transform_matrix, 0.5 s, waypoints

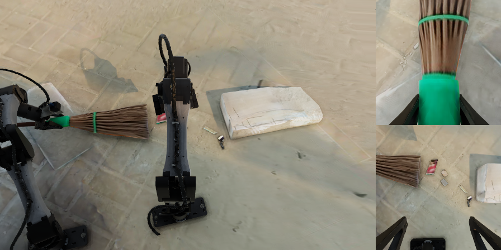R 279 -271 308, 46 -2 -89, -1 -100 2, 93. L 480 194 66, -1 -64 -77, -99 11 -8, 52. Camera -259 -182 1061, 51 -13 -85, -24 -97 1
right matrix: 0.889 -0.008 0.457 0.279 0.000 -1.000 -0.017 -0.271 0.457 0.015 -0.889 0.308; gripper: 0.093
left matrix: -0.136 -0.991 -0.006 0.480 -0.759 0.108 -0.642 0.194 0.636 -0.083 -0.767 0.066; gripper: 0.052

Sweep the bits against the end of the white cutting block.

left matrix: -0.131 -0.991 0.009 0.484 -0.760 0.095 -0.643 0.193 0.636 -0.091 -0.766 0.066; gripper: 0.047
